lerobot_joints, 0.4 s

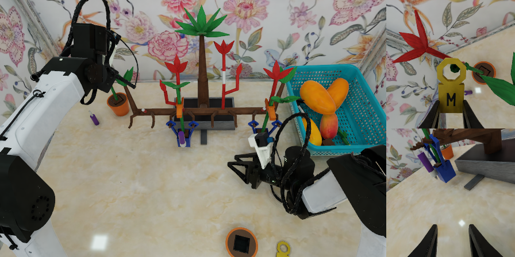R joints 17 116 31 65 -43 11, 355 -79 54, 47 85 -24, 75 -53 -40, 35. L joints -6 111 106 -37 -28 27, 532 325 254, 70 40 -59, -8 -78 -62, 29. Camera -2 -1 710, 59 7 -80, 4 -100 -5
{"right_j1.pos": 16.9, "right_j2.pos": 115.5, "right_j3.pos": 31.3, "right_j4.pos": 65.1, "right_j5.pos": -42.6, "right_j6.pos": 11.3, "right_grip.pos": 38, "left_j1.pos": -6.2, "left_j2.pos": 111.0, "left_j3.pos": 105.5, "left_j4.pos": -37.1, "left_j5.pos": -27.8, "left_j6.pos": 27.0, "left_grip.pos": 31}

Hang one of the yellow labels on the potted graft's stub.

{"right_j1.pos": 16.9, "right_j2.pos": 115.5, "right_j3.pos": 31.3, "right_j4.pos": 65.1, "right_j5.pos": -42.6, "right_j6.pos": 11.3, "right_grip.pos": 38, "left_j1.pos": -6.3, "left_j2.pos": 111.0, "left_j3.pos": 105.2, "left_j4.pos": -36.8, "left_j5.pos": -27.7, "left_j6.pos": 26.8, "left_grip.pos": 27}
